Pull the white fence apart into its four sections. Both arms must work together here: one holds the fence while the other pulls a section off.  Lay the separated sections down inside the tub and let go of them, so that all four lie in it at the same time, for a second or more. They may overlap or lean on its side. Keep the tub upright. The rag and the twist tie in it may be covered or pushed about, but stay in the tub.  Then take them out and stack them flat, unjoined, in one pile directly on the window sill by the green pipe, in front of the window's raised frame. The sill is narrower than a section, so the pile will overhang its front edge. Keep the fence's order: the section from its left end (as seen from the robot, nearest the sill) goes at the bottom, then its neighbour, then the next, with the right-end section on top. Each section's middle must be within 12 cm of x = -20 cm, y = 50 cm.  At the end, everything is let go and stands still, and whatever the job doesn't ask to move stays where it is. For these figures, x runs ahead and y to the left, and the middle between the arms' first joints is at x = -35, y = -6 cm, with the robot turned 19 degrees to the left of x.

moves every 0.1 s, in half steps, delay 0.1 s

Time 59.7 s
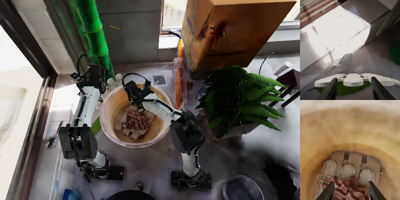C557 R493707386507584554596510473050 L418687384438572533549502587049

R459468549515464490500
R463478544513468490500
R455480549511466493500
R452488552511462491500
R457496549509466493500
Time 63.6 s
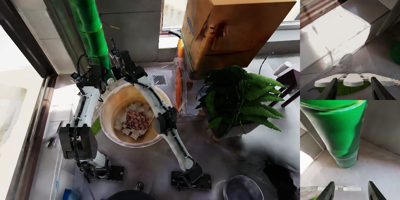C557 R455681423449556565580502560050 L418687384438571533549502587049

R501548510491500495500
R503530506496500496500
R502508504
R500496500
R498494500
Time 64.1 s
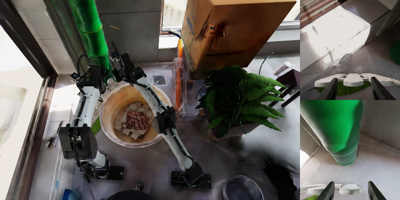C557 R455688424451560563580502560050 L418687384438571533549502587049

R498494500
R498494500
R498494500
R498494500
R498494500
R498494500
R498494500
R498510498 L500520498
R497524494 L500538498
R497526494 L500534498
R497514494 L501528506
R487454512520500514500 L501518512508500501500
R487438510522500516500 L501522510508500501500
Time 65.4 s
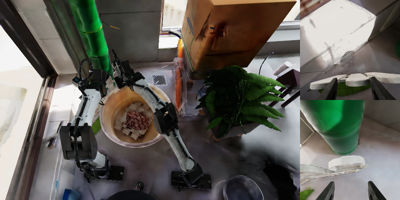C557 R456704422455568558580502560050 L418694382438572531549505587049

R492440503517500512500 L501516508506500501500
R494444501515500510495 L501510510506500501495
R494450501513500511495 L501506510506500501495
R496456498511500509500 L501510508
R498462496509500507500 L501514508
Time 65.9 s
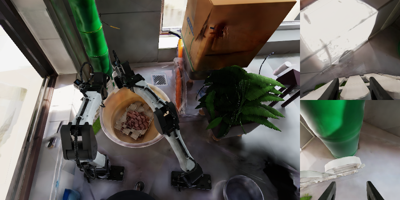C557 R455704424453564561580502560046 L418698382438572532549504587045

R497466494509500507500 L501512508
R499468494507500505500 L501506508
R499470492504500504500 L501504508
R501470492 L501502508
R499470492 L501502506
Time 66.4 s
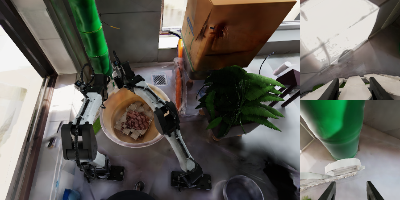C557 R455704424452562562580502560046 L418700383438572532549503587045

R499470492 L501500506
R499470492 L500500504
R499470492 L500500504
R501470492 L500500504
R501470492 L500500504
R499472492 L500500504
R499472492
R501472492
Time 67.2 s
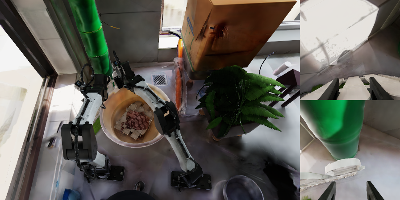C557 R455704424452562562580502560046 L418700383438571533549502587045

R501470492
R501472492
R499470492
R501470492
R501470492
R501470492
R499470492
R499470492
R501472494
R501474494
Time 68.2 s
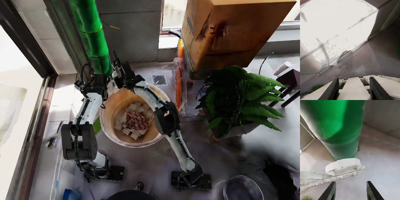C557 R455704424452562562580502560046 L418700383438571533549502587045

R501474494
R499474494
R499474494
R499474494
R501474494
R510450485504500504505 L504502498
R519430476504500504505 L507502495
R530410477 L509502493
R534398482504502504500 L513500492
R543412493 L511498493500500500480
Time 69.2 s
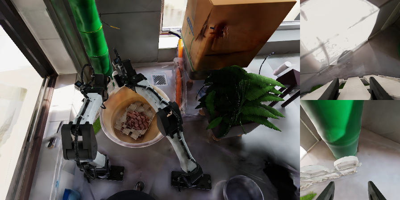C557 R457694421451560563580502560050 L418701383438571533548502588045

R555428504498506498500 L509498493500500500480
R557448520498506498500 L505498493498500500487
R551462526498506498500 L505498493498502500487
R532484518 L506490495498502500487
R515512508494500497500 L507482495
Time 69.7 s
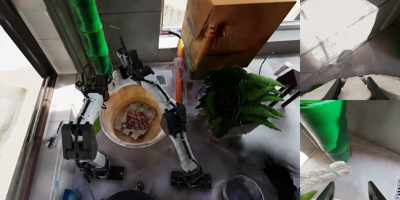C557 R466678424452556567582502557050 L419701383437571533548502588038

R502544504489498493500 L513474505498508500490
R500552502487498491500 L515468512498512500490
R498548504489498493500 L521468526498520500490
R499544506491498495500 L526472535500524498490
R499546508491498495500 L529480541500526498490
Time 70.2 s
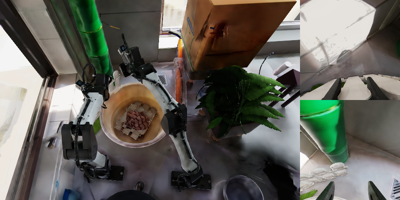C557 R467676423452556567582502557050 L420699383438571534550503586038

R499546508491500495500 L531486547502528496490
R495554513491500495500 L529490545504524496490
R492558517493500495500 L527494539504520496490
R490562519493500495500 L524496534504518496490
R490562521494500497500 L521498530504516496490
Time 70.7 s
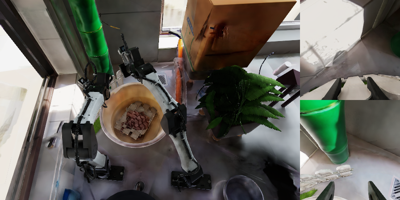C557 R467677424452557566582502558050 L422700387440571538557504582038

R488556521 L519500524502514498490
R489550523 L519502522502512496490
R487548526 L516504520502510496490
R487544524 L516504518502510496490
R490536521 L516504516502510496490
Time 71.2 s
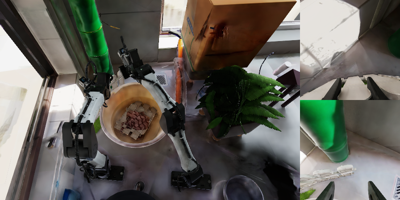C557 R466682425453560565582502558050 L422700388441571539558503581038

R492530517 L516504514502510496490
R492528517 L516504514502510496490
R492528517 L516502514500510496490
R492528517 L515502512500510496490
R492528517 L515502512500510496490
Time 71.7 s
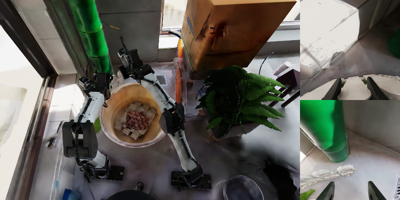C557 R466683425453560565582502558050 L422700389441570540558503581038

R492528517 L515502512500510496490
R492528517 L515502512500510496490
R492528517 L515502512500510496490
R494526515 L515502512500510498490
R497518508 L511500509500506498490
R498504504 L507500507
R500494504 L502500504
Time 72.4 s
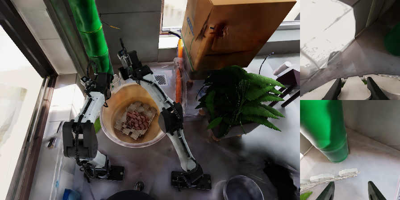C557 R465687427453561564582502558050 L424700390443571542561502579038

R500494502 L502500504
R502496502 L502498504
R502496502
R502496502
R502496502
R502496502
R502496502 L502498504
L502498502
R502496502
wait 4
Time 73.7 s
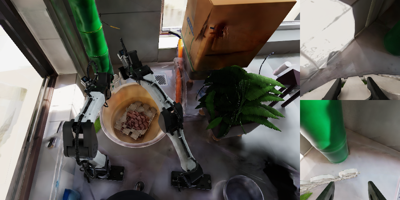C557 R465687427453560565582502558050 L424701390444571542562502579038

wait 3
L500484502
L500470502
L498462500
L498462496500502500490
L497476492500506500490
L497488490498512500490
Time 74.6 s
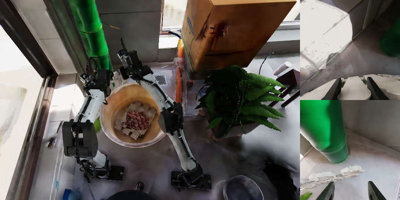C557 R465687427453560565582502558050 L425696392445571543563501578038

L497488492500516502490
L495486493502520502490
L493484493506522501490
L491484493508522501490
L492484497510518501490
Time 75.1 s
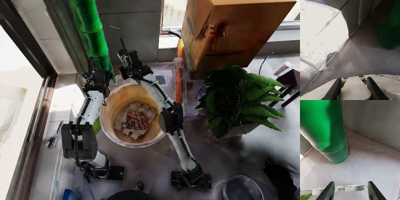C557 R465687427453560565582502558050 L426697391450574546572505570038

L496486500510516501490
L494494503510510499490
L494500501510506499490
L492502499510502499490
L492498497510500501490
